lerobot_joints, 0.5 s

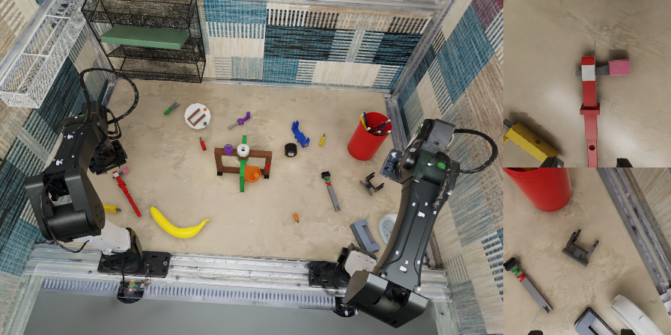R joints -23 59 73 -72 1 2, 219 -396 264, 47 -22 -85, -42 -91 0, 46. L joints 17 84 63 -60 -7 -18, 257 408 113, 8 16 -98, 60 -80 -8, 35. Camera -184 -28 946, 49 1 -87, 6 -100 2
{"right_j1.pos": -23.0, "right_j2.pos": 58.5, "right_j3.pos": 73.3, "right_j4.pos": -72.0, "right_j5.pos": 0.8, "right_j6.pos": 2.0, "right_grip.pos": 51, "left_j1.pos": 17.4, "left_j2.pos": 84.2, "left_j3.pos": 62.7, "left_j4.pos": -60.4, "left_j5.pos": -6.8, "left_j6.pos": -18.4, "left_grip.pos": 39}

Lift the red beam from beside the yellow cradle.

{"right_j1.pos": -23.0, "right_j2.pos": 58.5, "right_j3.pos": 73.3, "right_j4.pos": -72.0, "right_j5.pos": 0.8, "right_j6.pos": 2.0, "right_grip.pos": 51, "left_j1.pos": 21.4, "left_j2.pos": 88.8, "left_j3.pos": 60.6, "left_j4.pos": -61.9, "left_j5.pos": -0.3, "left_j6.pos": -16.1, "left_grip.pos": 40}
